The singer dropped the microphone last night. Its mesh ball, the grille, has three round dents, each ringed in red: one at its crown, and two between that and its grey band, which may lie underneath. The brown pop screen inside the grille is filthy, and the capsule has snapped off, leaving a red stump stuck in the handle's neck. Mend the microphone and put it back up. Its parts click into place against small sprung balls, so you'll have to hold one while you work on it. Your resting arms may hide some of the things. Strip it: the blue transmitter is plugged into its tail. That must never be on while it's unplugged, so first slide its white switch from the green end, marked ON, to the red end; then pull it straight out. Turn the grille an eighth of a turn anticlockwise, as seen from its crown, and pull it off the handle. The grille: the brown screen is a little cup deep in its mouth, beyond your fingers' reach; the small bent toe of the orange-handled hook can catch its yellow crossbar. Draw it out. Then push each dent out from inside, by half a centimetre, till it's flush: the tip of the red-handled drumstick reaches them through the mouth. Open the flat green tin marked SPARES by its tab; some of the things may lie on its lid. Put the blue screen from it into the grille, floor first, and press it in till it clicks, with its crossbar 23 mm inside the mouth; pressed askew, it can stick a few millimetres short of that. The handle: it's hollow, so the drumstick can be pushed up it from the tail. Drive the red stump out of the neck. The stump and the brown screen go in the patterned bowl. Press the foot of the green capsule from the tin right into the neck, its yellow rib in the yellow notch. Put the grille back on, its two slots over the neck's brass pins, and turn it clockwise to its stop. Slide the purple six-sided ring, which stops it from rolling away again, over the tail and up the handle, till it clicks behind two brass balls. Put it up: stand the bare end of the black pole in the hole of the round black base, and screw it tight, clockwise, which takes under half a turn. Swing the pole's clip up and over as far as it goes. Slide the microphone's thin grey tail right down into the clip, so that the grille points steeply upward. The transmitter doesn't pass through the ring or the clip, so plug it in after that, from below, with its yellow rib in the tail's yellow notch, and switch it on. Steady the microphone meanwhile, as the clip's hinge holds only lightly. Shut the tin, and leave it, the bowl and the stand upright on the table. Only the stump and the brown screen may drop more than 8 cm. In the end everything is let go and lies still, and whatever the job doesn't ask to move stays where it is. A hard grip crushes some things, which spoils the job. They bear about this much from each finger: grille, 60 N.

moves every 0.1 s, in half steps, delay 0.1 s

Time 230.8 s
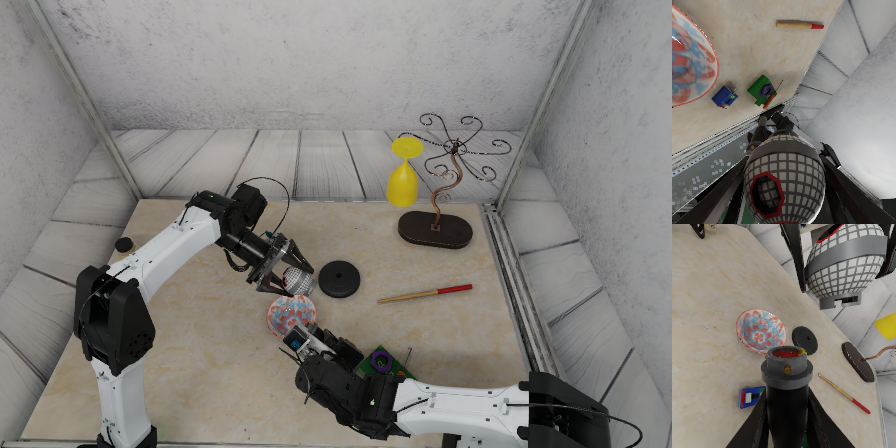C549 R491691336470552580569454556032 L483672358579553469561429535064

R472556461443508508490
R474552461443510508490
R473550465443514508490
R472550467444516506490
R474554469445520503490
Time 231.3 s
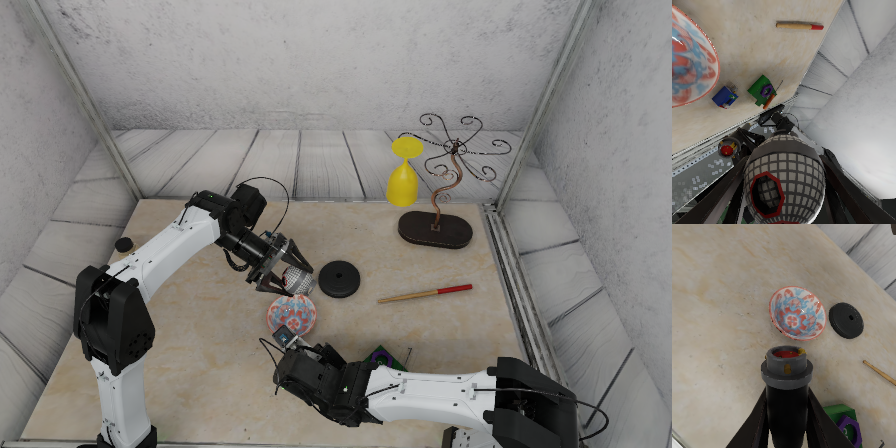C549 R484700330470572562573475564032 L483672358579553469561429535064

R475556472446522501490
R477556472448526499490
R479556473449528497490
R480556475449530495490
R484554477452528494490
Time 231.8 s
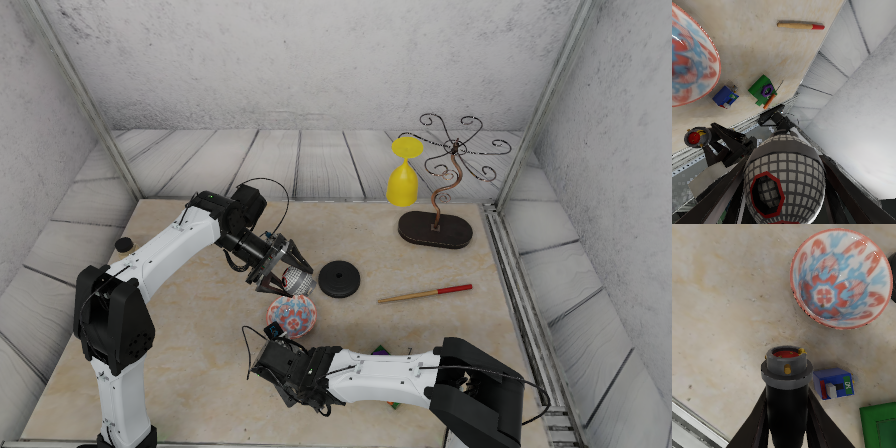C549 R477712327476588540581495559032 L483672358579553469562429535064

R495540480462524493490
R506534481477516493490
R509530482487508494490
R510528486491506495490
R510530488493504494490
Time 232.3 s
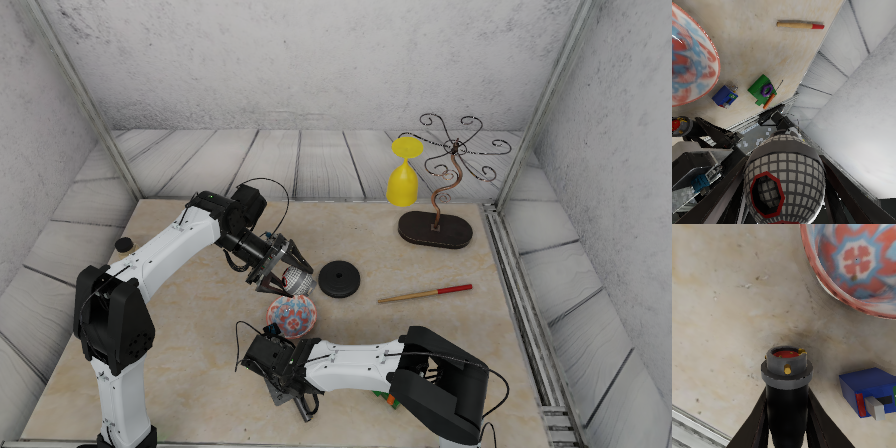C549 R474719325480594528586504550032 L483672358579553469561429535064

R514532489495504494490
R515526490496502493490
R517524491496502493490
R515522492496502493490
R515526490496502493490
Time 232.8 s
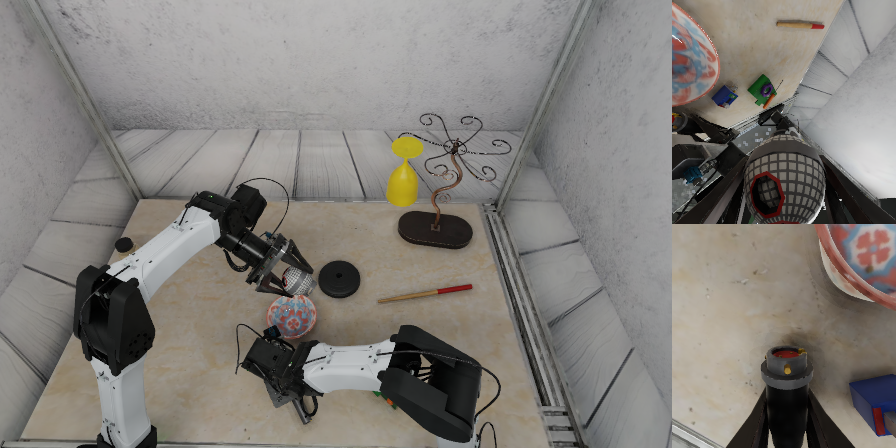C549 R473723325479594527587505550031 L483672358579553469561429535064

R518528489496502493490
R520524489496502493490
R519516491496502493490
R517512492496502493490
R519512491496502491490
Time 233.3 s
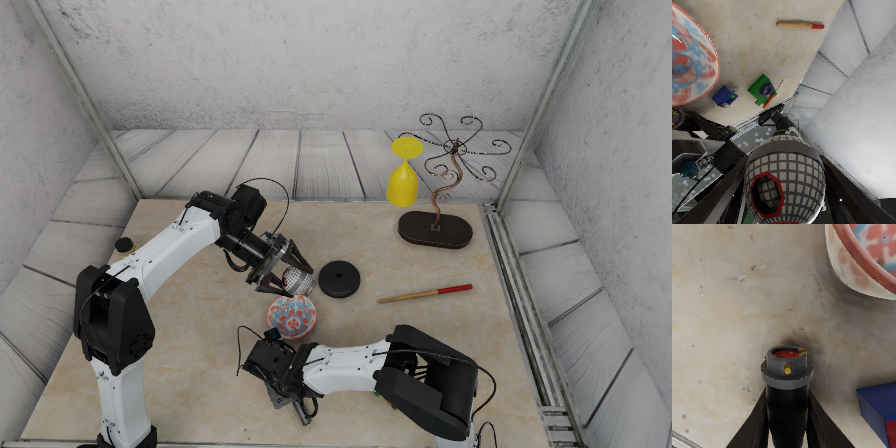C549 R473725325478594527587505550031 L483672358579553469561429535064

R518512489496502491514
R520512489496502491500
R521512492496502491500
R521514492496502491491
R521512492496502491491
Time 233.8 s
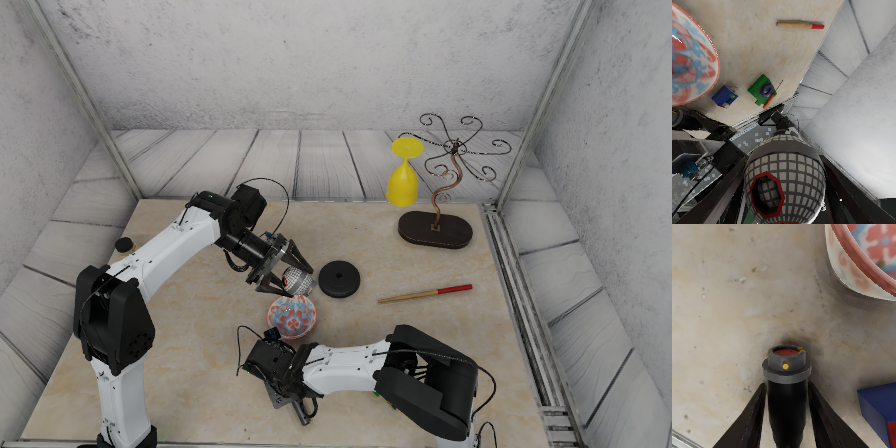C549 R473725325478594527587506549042 L483672358579553469561429535064

R517512492496502493495
R513512491495500494500
R511510491495500494500
R511510491495500494500
R510510493495500494500
R510510493495500494500
R510510493495498494519
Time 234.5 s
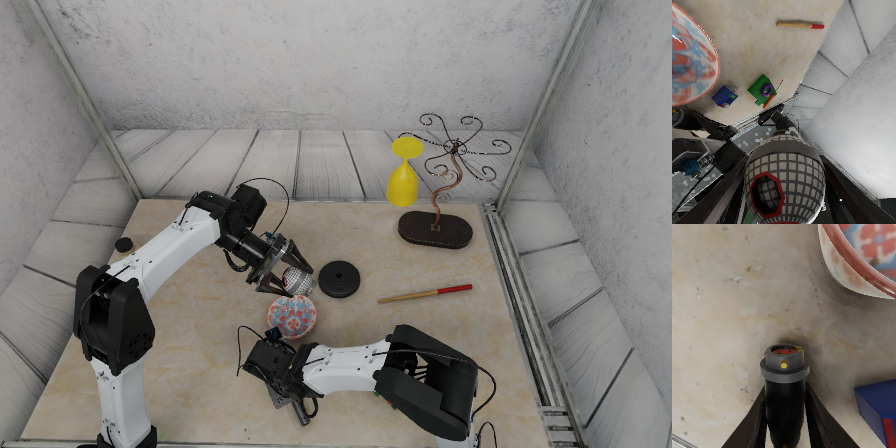C549 R473725326479594528587505548036 L483672358579553469561429535064

R511510491495498494519
R512510493496500493511
R514512494498500493500
R514510494498500493500
R514512494498500493500
R514510494498500493500
R514510494498500493500
R514510494498500493500
R514510494498500493500
R514510494498500493500
R514510494498500493500
R514512494498500493500
R514512494498500493500
R519488491496500491500
R524464488495500488500
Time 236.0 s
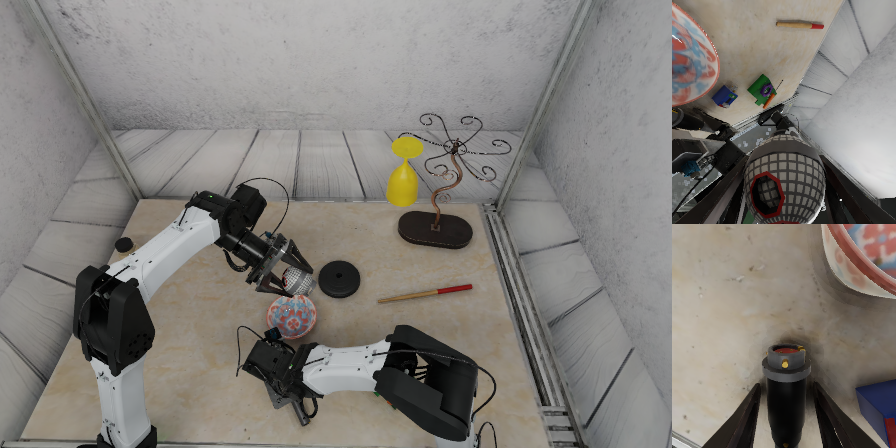C549 R473725325479594527587505549054 L483672358579553469561429535064

R524436488495500488500
R513404491
R502384499507508506500
R499378504516516515500
R516390503522528517494
